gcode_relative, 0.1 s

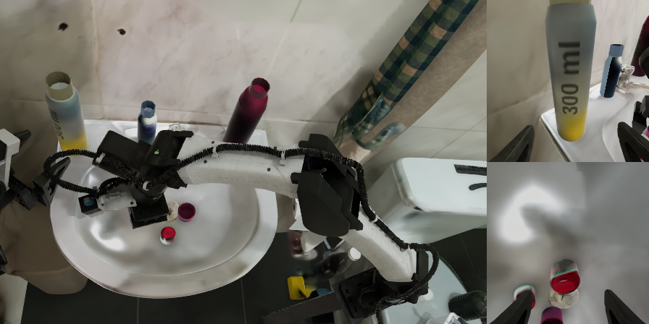R 322 116 -51, 9 15 -98, 100 1 10, 70. L 415 253 76, 61 -79 -3, -79 -61 1, 82. Camera 46 194 701, 36 -38 -85, -35 -90 26

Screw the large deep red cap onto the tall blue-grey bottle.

T1 G91 G1 X0.3 Y0.0 Z-0.4 A0.0 B0.0 C0.0 S69.4
T2 G91 G1 X0.0 Y0.0 Z0.0 A0.0 B0.0 C0.0 S82.2
